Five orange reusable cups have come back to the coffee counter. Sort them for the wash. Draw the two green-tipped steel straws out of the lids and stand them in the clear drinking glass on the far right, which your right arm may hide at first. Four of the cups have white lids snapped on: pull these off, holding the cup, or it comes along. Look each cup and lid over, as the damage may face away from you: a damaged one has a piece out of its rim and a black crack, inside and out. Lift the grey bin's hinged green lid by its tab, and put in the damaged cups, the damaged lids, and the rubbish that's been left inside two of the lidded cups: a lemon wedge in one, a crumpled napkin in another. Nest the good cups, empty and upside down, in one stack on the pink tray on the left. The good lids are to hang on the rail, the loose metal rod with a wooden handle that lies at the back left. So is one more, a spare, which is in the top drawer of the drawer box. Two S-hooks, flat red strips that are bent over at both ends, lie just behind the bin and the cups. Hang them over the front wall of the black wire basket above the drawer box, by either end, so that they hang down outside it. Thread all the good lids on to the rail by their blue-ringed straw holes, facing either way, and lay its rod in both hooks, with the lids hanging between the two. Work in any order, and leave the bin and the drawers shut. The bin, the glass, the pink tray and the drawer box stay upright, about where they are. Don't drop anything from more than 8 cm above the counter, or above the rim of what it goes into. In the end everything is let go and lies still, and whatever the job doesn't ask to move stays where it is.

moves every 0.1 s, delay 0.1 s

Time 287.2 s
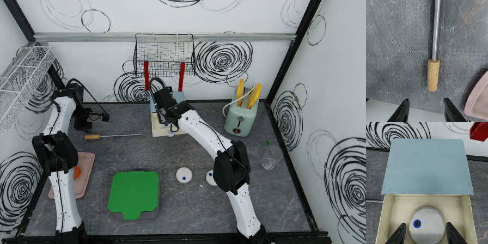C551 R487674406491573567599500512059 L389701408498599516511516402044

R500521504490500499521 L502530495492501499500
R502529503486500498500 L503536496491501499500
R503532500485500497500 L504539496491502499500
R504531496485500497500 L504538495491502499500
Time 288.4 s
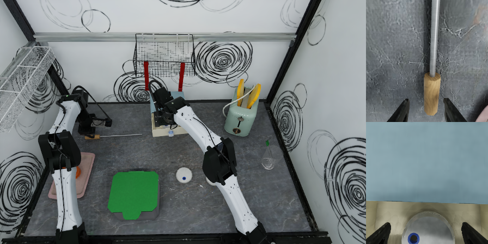C551 R486688409492586551599500514089 L389713408499600509510509401044

R503510494495502499500 L502521492493500500500
R503510494494501499500 L502520493493500500500
R502509495495501500500 L502518493493500500500
R502507495496501500500 L502517493493500500500
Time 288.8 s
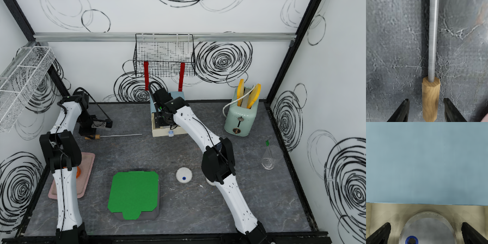C551 R487690409493587548599500514089 L389715408500600507510507401044

R504505495496501499500 L502515493494500500500
R504504495497502499500 L503512492494501500500
R504504496497502499500 L502511492494501500500
R503504496497502499500 L502511492494500500500
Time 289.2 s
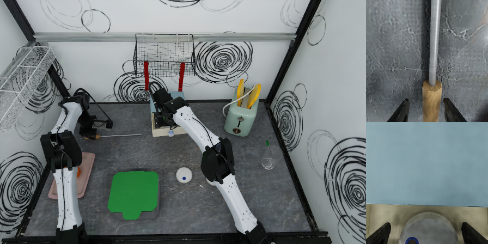C551 R486691408493588547599501514089 L389717409500600507510507401044

R503503496 L503511492494500500500
R503503497 L502511492494500500500
R503503496 L502511492494500500500
R503503496 L502511492494500500500
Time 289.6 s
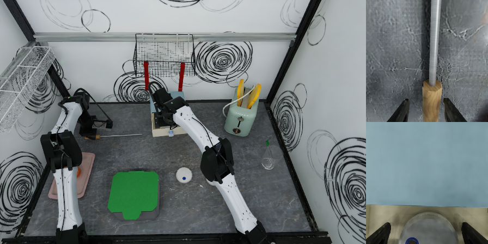C551 R486691408493588547599500514089 L389717409500600507510507401044

R503503496 L503511492494500500500
R503503496 L502511492494500500500
R503503496 L502510492494501500500
R503503496 L502509492495501500500
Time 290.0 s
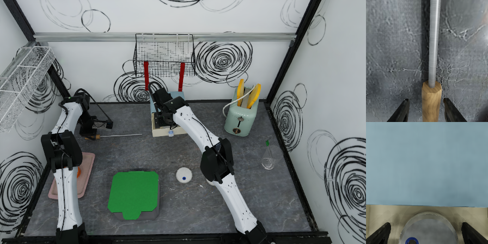C551 R486691408493588546599500514089 L389717408500600506510506401044

R503503496 L502508493495500500500
R503503496 L502508493495500500500
R503503496 L503508493495500500500
R503503496 L502508493495500500500
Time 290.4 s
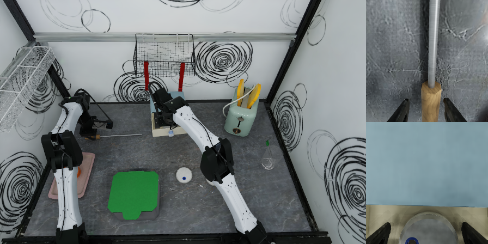C551 R486691408493588546599500514089 L389717408500600506510506401044

R503503496 L503508493495501500500
R503503497 L502508493495501500500
R502502498 L502508493496501500500
R502502499 L502508493496500500500
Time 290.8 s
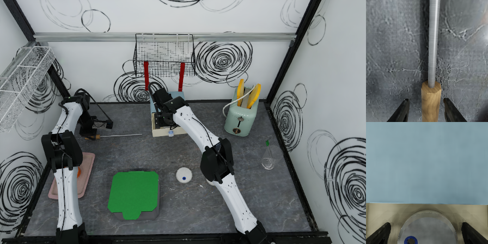C551 R487691408494589545599500513089 L389717408500600506510506401044

L502509493495500500500
L503508493496500500500
L502508493496500500500
L503511490494501500500
L504513489493501500500
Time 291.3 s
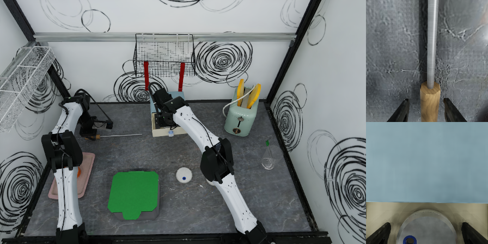C551 R487692407494589545599500513089 L389718408500600505510505401044

L505515487492501500500
L504515487492501500500
L505515487492501500500
L504511491494500500500
L503506495497500500500
L503506495497500500500
L503506494497501500500
L503507494496501500500
L503506494496501500500
L503505495497500500500
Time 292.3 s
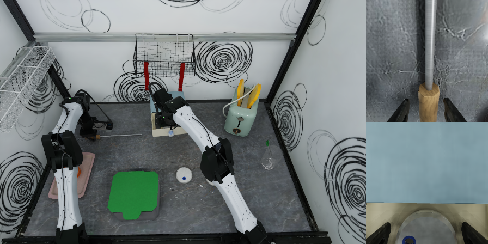C551 R487692408494589545599500512089 L389718408500600504510504401044

L503504495497500500500
L503505495497500500500
L503505495497500500500
L503505495497501500500
L503505495497501500500
L503504495497501500500
L503505495497500500500
L503505495497500500500
L503505495497500500500
L504507493496501500500
L505509491494501499500
L505509490494501499500
L505508491494501500500
L505508492495501500500
L503505495497500500500
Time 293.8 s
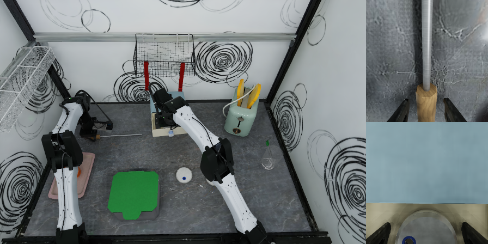C551 R487692408494589545599500512089 L389719407500600503510503401044

L502503498499500500500
L501503498
L502503498
L502503498
L502502497
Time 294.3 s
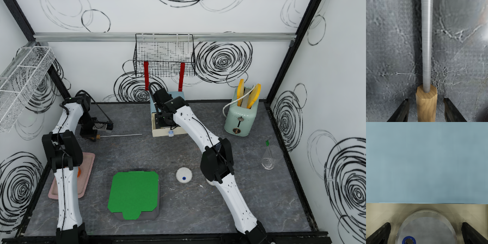C551 R487692408494589545599500512089 L389719407500600503510503401044

L502503497
L502503497
L502502497
L502502497
L502502497
L502502497
L502502497
L502502497
L502502497
R500500499500500500471 L502502497498500500460
R500500500500500500471 L502502497498500500460
R500499500501500500484 L502502497498500500476
R500499499500500500488 L502502497498500500478
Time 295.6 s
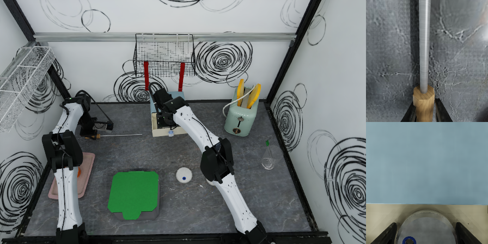C551 R487692408494589545599500512073 L389719407500600503510503401022

R500499499500500500488 L502502497498500500478
R501499497500499500488 L501502497498500500478
R501499497 L501502497
R501499497 L501502498
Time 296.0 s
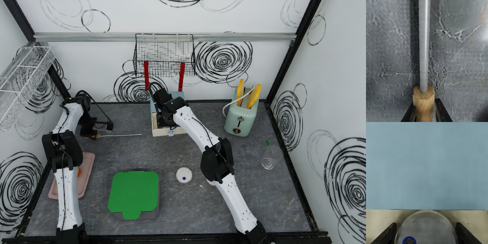C551 R487692408494589546599500512073 L389719407500600503510503400022

R499492497502499500490 L501502499
R498485497505499500490 L501502499
R498477498508499500490 L501502499
R499470499511499501490 L502502499
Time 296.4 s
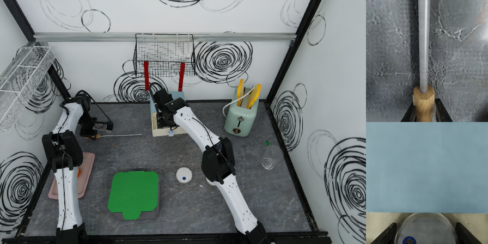C551 R487692408494588547599501512073 L389719407499600503510503400022

R500458501514499501490 L502502499
R499448502517499502490 L502502499
R498433502522499503490 L502503499
R497424499525499503490 L502503499
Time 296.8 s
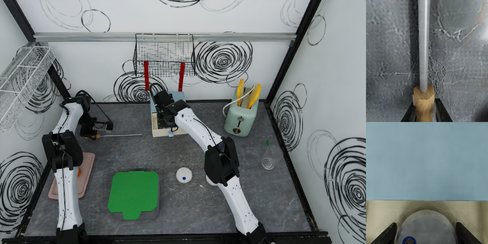C551 R488690408494585552599499512073 L389719407499600502510503400022

R495425501524499504490 L502503499
R494422501526499506490 L501494499501500500490
R496424499527499506490 L501485500503500500490
R498433493524500507490 L500470500506500500490
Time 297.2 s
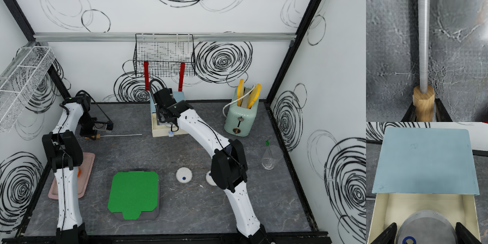C551 R488677406493576565599499513073 L389719407499600502509502400022

R496435492524501510490 L499455500510500501490
R495442495520501511490 L498453501511500501490
R496452492516502515490 L497444505516501501490
R496459489513503520490 L497442507520502500490
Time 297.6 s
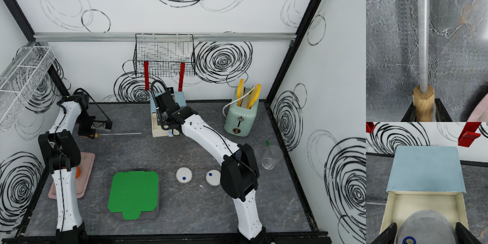C551 R489669403490567574599501513073 L389712405499600506510506401022

R497465487511503519490 L497453505518502500490
R493464483510502524490 L498451507522504499490
R490463480511502529490 L498449510527505499490
R491465475510503533490 L498445510530505499490
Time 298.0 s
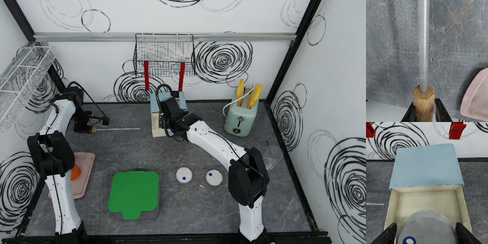C551 R490670398485564575599513509073 L390701404498598519507519402022

R490463475510503536490 L497438513534506499490
R488461477510503538490 L496434518537506499490
R488461478510503538490 L497435518537507499490
R488462478510503538490 L499437517536508499490
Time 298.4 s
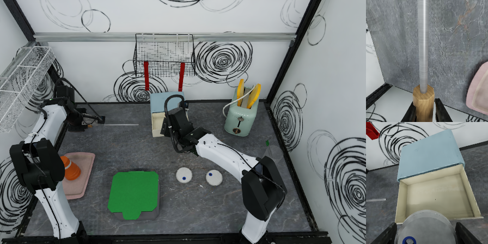C551 R491672389473558577593537504073 L390688403500591541503541409022

R488462478510503538490 L501436516536508499490
R489462478510503538490 L509436515536510499490
R490461478510503539490 L515435514536512498490
R491460478510504538490 L525438514535514498490
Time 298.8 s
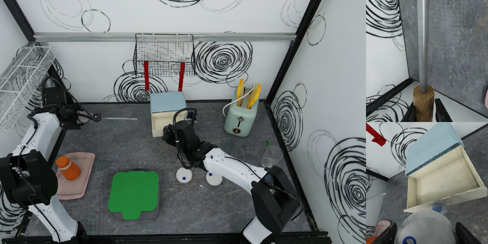C551 R491674381463549579579561499073 L391676404504577563499563423022

R491460479510504537490 L533441513533516497490
R492459485510503531490 L529450511527514498490
R494459487510503529490 L536455510524515498490
R496460487509503528490 L542458508523516498490
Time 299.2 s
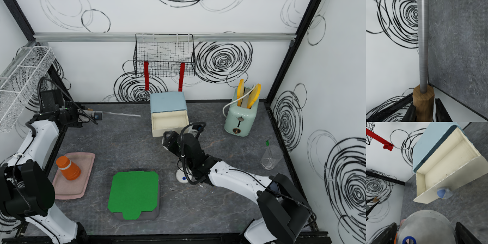C551 R490674374455538581561579496073 L398666406514562577493578438022

R497463485509503527490 L543462505521516497490
R498464484509503527490 L546464503520517497490
R498464484509504527490 L547464503520517497490
R499464484509504527490 L550466502519518497490
